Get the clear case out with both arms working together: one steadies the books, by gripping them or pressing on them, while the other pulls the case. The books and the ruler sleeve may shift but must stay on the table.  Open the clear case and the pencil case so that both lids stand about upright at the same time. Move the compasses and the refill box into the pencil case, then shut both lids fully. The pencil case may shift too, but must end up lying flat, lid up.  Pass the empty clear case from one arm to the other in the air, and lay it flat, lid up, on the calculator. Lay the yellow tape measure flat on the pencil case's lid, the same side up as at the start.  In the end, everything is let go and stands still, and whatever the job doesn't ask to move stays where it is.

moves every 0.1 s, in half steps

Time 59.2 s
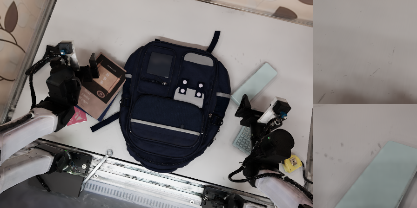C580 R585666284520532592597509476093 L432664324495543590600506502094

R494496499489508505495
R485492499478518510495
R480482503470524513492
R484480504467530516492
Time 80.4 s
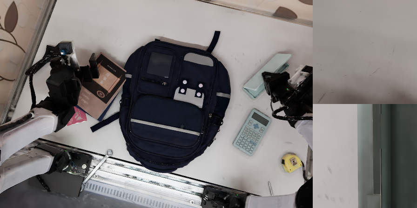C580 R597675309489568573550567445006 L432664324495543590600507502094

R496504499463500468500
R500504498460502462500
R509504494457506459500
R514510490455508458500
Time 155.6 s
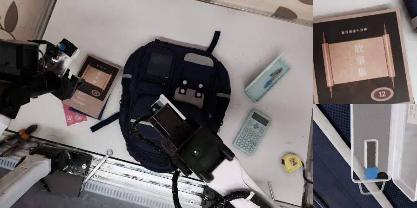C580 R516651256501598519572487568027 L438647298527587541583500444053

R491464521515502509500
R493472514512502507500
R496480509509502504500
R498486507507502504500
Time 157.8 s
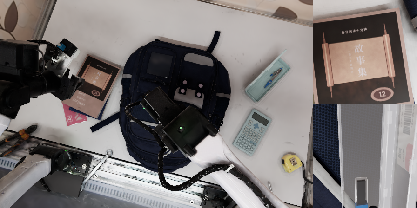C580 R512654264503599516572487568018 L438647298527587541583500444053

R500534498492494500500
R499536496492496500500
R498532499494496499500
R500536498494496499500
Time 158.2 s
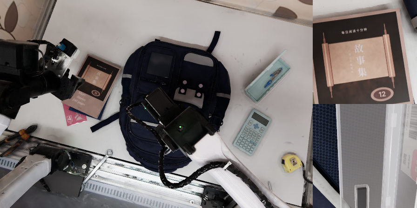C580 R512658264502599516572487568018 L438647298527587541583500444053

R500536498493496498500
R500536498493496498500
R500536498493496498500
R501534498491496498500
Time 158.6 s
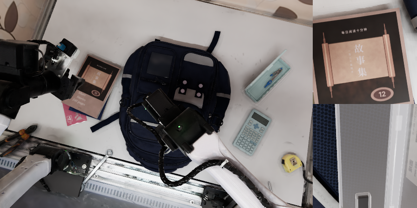C580 R512660264502599516572487569018 L438647298527587541583500444053

R501528498491498498500
R501522498493498498500
R501520494493496498500
R501520494491496498500
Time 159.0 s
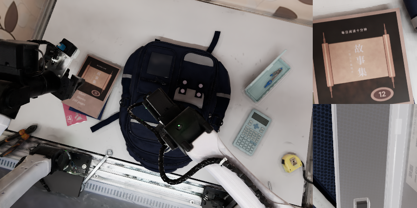C580 R512661264502599516572487569018 L438647298527587541583500444053

R502518493491496498500
R501516494493498498500
R501510494
R501504496
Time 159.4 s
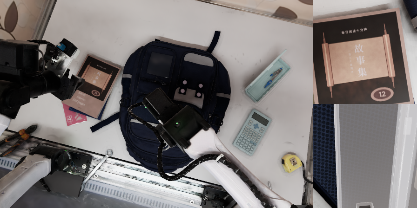C580 R512663264503599514571489570018 L438647298527587541583500444053

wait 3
R501508498
R504514499
R504514499
R499512504
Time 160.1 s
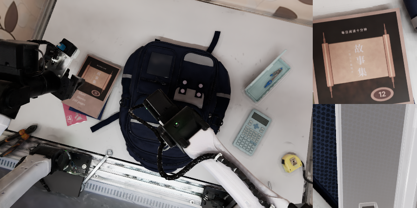C580 R513665263504599512571489570018 L438647298527587541583500444053

R498512507
R498510509
R499514506
R498514509
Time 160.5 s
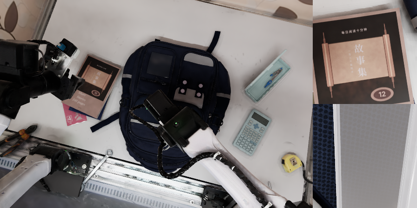C580 R513667263504599512570489570018 L438647298527587541583500444053

R498512509
R498508509
R498504509
R498504507
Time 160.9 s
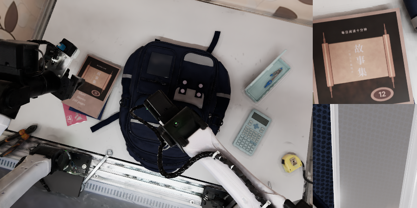C580 R513668263504599512570489570018 L438647298527587541583500444053

R498504507
R498504507
R498504507
R498504507
R498504507
R498504507
R498504507
R498504507
R498504507
R498504507
R498504507502500501495
R498506507502500501495
R498506507502500501495
R500506508502502501495
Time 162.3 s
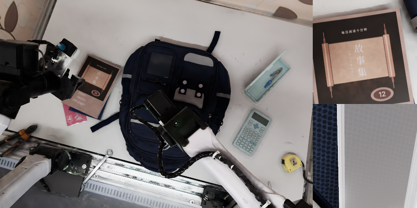C580 R513668262502599511570491570012 L438647298527587541583500444053

R500506508502502501495
R500506510504502499495
R500506510504502499495
R500506510504502499495
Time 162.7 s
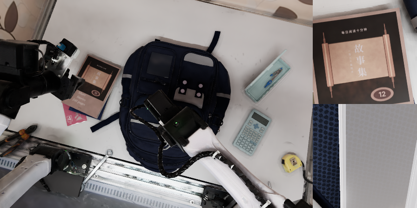C580 R513668262502599511571491570011 L438647298527587541583500444053

R500506510504502499508
R500506510
R500506510
R500506508
R500506508
R500506508
R500506508
R500506508
R500506508
R499490502
R497474497
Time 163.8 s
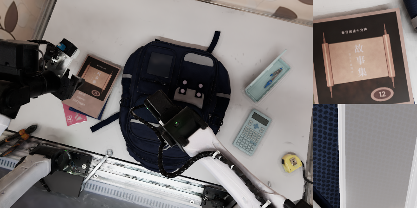C580 R513668263502599511571491570011 L438647298527587541583500444053

R494444493
R494416491
R494418493
R498406492
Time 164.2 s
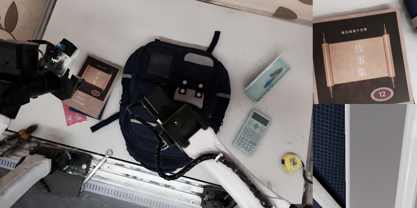C580 R511662263501599512571491570011 L438647298527587541583500444053

R507400486
R516394496501514498500
R523398503501528498500
R555432507500542498500
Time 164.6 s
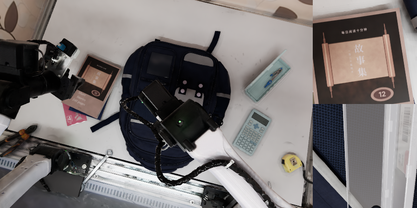C580 R510650265500599513575491566011 L438647298527587541583500444053

R583464511498550500500
R601486516498554500500 L510498500501512498500
R600486514501554506500 L518496498501524496500
R564478507506538507500 L518496498501524496500
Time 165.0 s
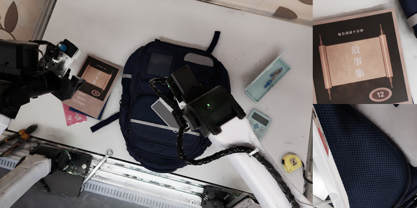C580 R526651270504599510590492543011 L439647298529587540580500440053

R556476511508538508500 L524494498502534493500
R560480518509540510500 L530490497504542493500
R548482513506532509500 L528488497502536493500
R560482516506538509500 L532484496504540493500
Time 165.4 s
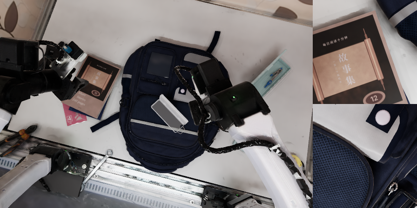C580 R536652273504599510597494525011 L442647298537586536570499429053

R560480518509540510500 L535484493504546491500
R544480512508532508500 L529486493502538491500
R555480515508536508500 L531488492502542491500
R558480519509540510500 L533486490502546491500
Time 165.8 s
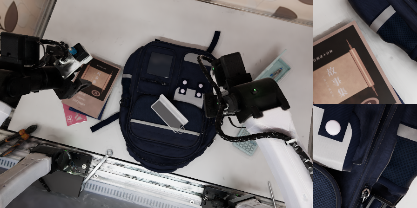C580 R545653277503599511600496507011 L445646298545584530556499417053

R545480514508532508500 L529486491502538491500
R555482515508538508500 L530486488501542489500
R558484519509540510500 L534486486501546489500
R543486514506532509500 L530488487500538490500
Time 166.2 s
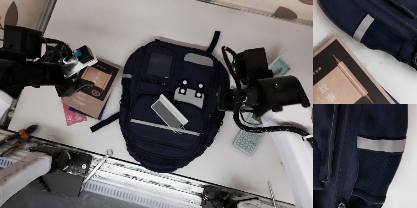C580 R555653280502599513599500488011 L449645298552583522539499408053

R554488518506536509500 L532488486500542490500
R557492521504540509500 L536488481499546488500
R542492519504532509500 L533488484500540490500
R551494524504538509500 L534490479499542488500
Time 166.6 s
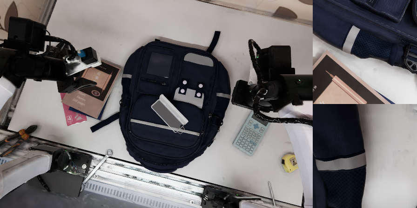C580 R565655282501599513595503469011 L452644298557581514523500403053

R555488532506540509500 L539490474499548488500
R541484531508532506500 L534490479497540488500
R552482537510536508500 L541490475497542488500
R559482537510540508500 L547490472497546488500
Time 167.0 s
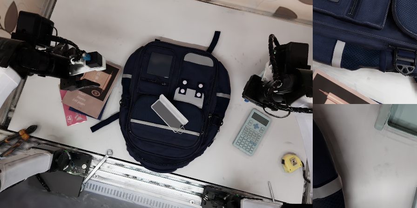C580 R574657285501599513588506452011 L457644297560580504504502400053

R545480532508534508500 L543488473496538491500
R552484535508538506500 L556492470494542491500
R556488534508542508500 L570494460492544494500
R541486531508534506500 L563494464492538494500
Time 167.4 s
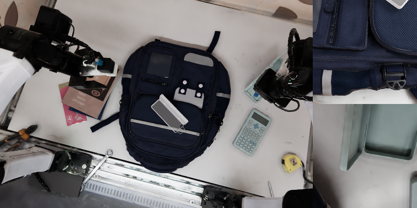C580 R583659289500599514577509437011 L465644294561579492483503402054

R545500530507526504500 L565496461490536494500
R547512532507518504500 L565498461490536494500
R543514533509512502500 L560498467491534496500
R544526535509508502500 L565500461489536497500
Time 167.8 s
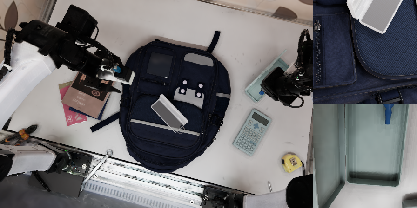C580 R591664292500599514570510429011 L475644291558579481465504406054

R544532535508504500500 L563500462489536497500
R539534534508500500500 L561498462489534497500
R523520525506498499500 L566500459489538497500
R509500518506496499500 L562500458487536499500
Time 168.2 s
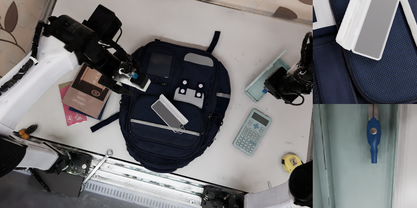C580 R597672295500599515567511427011 L486645289554579472449504414054

R499484513506496499500 L558500459487534499500
R496482509506496499500 L535500465487524499500
R496482507 L525500467485520499500
R495484505 L523498468485518499500
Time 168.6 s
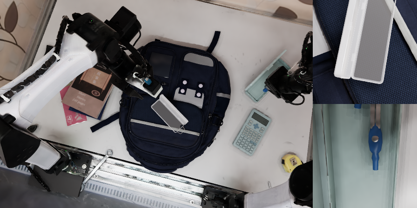C580 R598672296500599517568512428011 L493645286550579465438505421054

R495484503 L526498471487518499500
R495484503 L525500467486518501500
R497484503 L519500469486516501500
R497484503 L516498471486514501500
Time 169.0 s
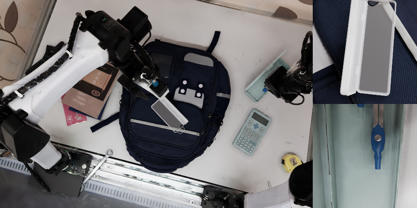C580 R597672296500599517569512428011 L497646285547579462433505426054

R499484502 L513500470486512501500
R500486502 L513500470486512501500
R500486502 L512500472486512501500
R501490504 L506500476486508501500
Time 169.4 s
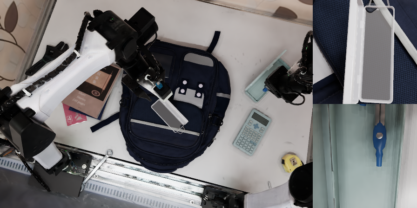C580 R597670296500598518569513429011 L500646284546579460429505430054

R501494504 L503500477486506501500
L498498476484504502500
L499498478484504502500
L499498478486502501500
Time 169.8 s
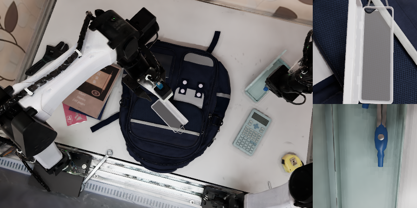C580 R597670296500598518569513429011 L500646284545579459428505430054

L499498478486502501500
L499500480488502503500
L498500484490502502500
L500500492494502501500
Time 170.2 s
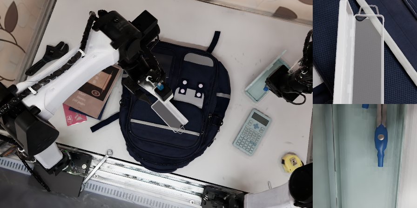C580 R597670296500598518569513429011 L500646281544577454428500431054

hold
hold
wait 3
R497526497
R493544496
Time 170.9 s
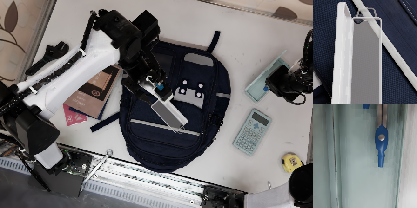C580 R597670296500598519569513429011 L500646281544577453427500431054

R490554494498502500500
R490560492
R495554497
R497554497
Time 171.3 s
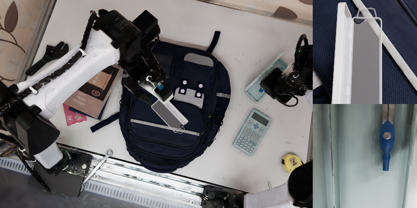C580 R595675296500598519569514429011 L500645281544577453427500431054

R497554495
R497552495
R496552493
R498554492494504501500
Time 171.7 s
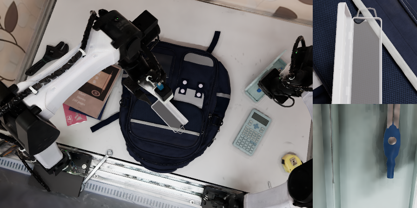C580 R595677297501598521569515429011 L500645281544577453427500431054

R498556490494504501500
R498556490492502502500
R497550488492502502500
R497544488492502502500
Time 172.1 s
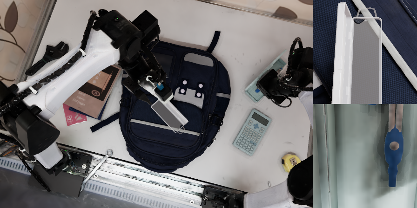C580 R595680297501598521569515429011 L500645281544577453427500431054

R497538488492502502500
R497538486492502502500
R497538486492502502500
R497534486492502502500
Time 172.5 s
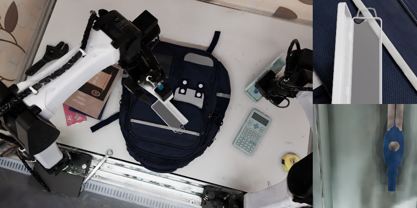C580 R595683296500598519569514429011 L500645281544577453427500431054

R500520490
R501506498
hold
hold
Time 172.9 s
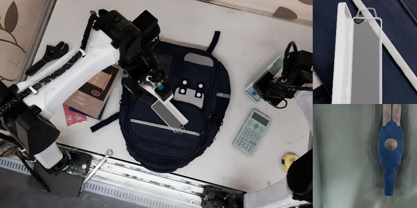C580 R594685296500598518568513428011 L500645281544577453427500431054

hold
hold
R500498498500500500514
R500498498500500500511
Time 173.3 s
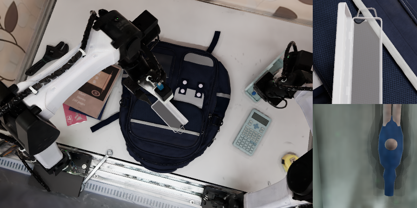C580 R594685296500598518568513428019 L500645281544577453427500431054

R500498498500500500506
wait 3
R501468496
R500438490
R529402485
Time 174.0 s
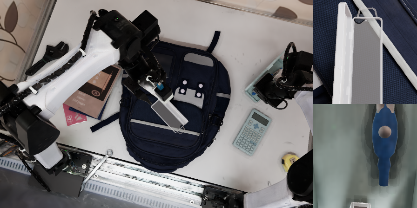C580 R594684294499599515568512428022 L500645281544577453427500431054

R561368487
R559386498508500498500
R539426490
R502470485497494503500
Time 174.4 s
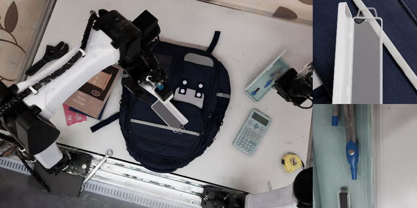C580 R603670293502598519566513426022 L500645281544577453427500431054

R487486491497492503500
R491484498500494502500
R495484503502494501500
R497484505
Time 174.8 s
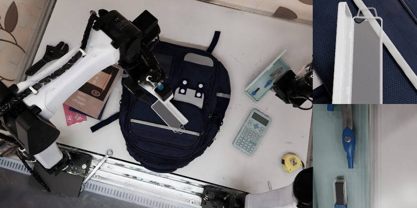C580 R602670292500599516567512427022 L500646281544577454427500431054

R498484507
R500486508
R501490504
R501492504
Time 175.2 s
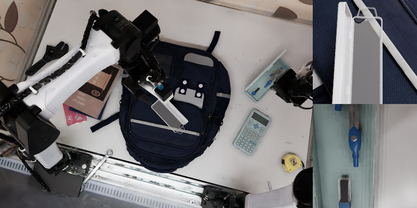C580 R602669292499599517568513428022 L500646281544577454427500431054

R502494501
R502496501
hold
hold
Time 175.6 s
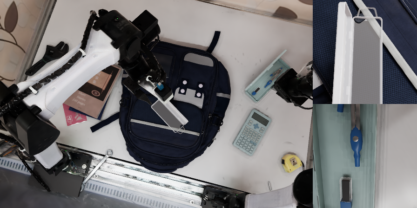C580 R602668293500598518568513428022 L500646281544577454427500431054

hold
R498492515503502495540 L500500500500500500536
R495482528504502491540 L500500500500500500536
R491476539507502488540 L500500500500500500520
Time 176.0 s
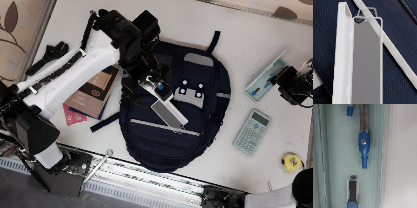C580 R601666295501598520569514429065 L500646281544577454427500431088

R492476543507504486531
R497484538505508486523 L515510486508500490500
R501486537502510485508 L529520474515502478500
R501518531498508490500 L541530459523502468500
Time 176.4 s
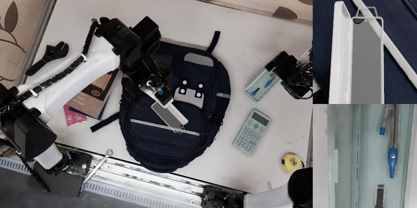C580 R598659303507596527570515431092 L501650278545577455426504432089

R502550524492508494500 L555520458531502457500
R508596508486506501500 L559514473530500455500
R513618503484506504500 L559512488527498458500
R514620497486504503500 L553512499522498464500
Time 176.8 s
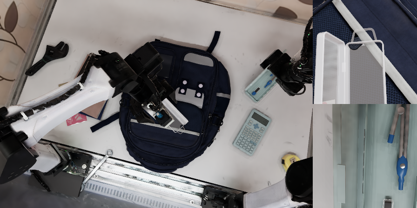C580 R598666305507597524570512430092 L506655271555575463427522436089

R511594493490504502500 L540504503514498474500
R509586496494504501500 L528504505509498479500
R512578497 L520506507506498484500
R511582495494504499500 L511516501503498489500
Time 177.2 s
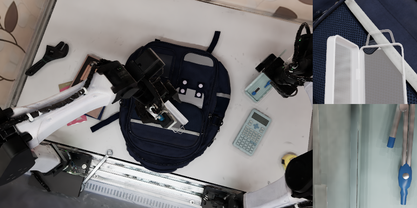C580 R598673305507597524570512430092 L509659272561572467429531437089

R509582494492504500500 L508518500502498491500
R508576492492504502500 L508516500501498494500
R508564490492504502500 L508516500
R508554490492504502500 L508518498
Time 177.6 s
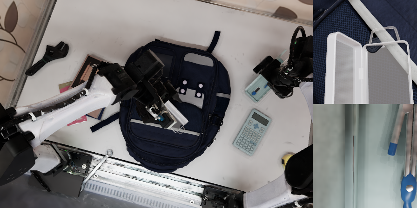C580 R598677305507597524570512429092 L510660273563571468430534437089

R505548488492504500500 L505524497
R505548488492502500500 L503530495
R505548486492502502500 L503532497
R504550484490504502500 L503526495
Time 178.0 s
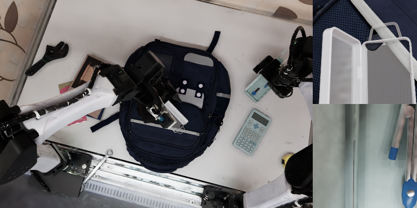C580 R599679305507597524570512429092 L510662273563571468430534437089

R502544485490502502500 L503520495
R502528491494502499500 L503514495
R501508498 L501514494
R502496501 L501514494
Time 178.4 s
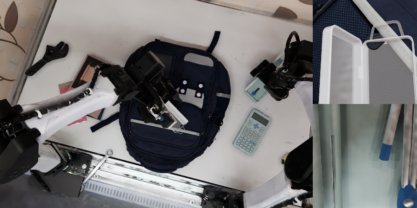C580 R599684304506598520569510429092 L511663273563571469430534437089

R502496501 L501514494
R502496500 L501510494
R501496498 L501506496
R501496498
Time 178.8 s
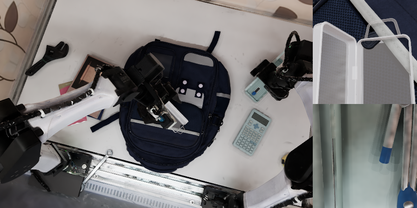C580 R599684304507598520569510428092 L510665272563571468430533436089

R500496498
R500496500
R500496500
R500496500
R500496500
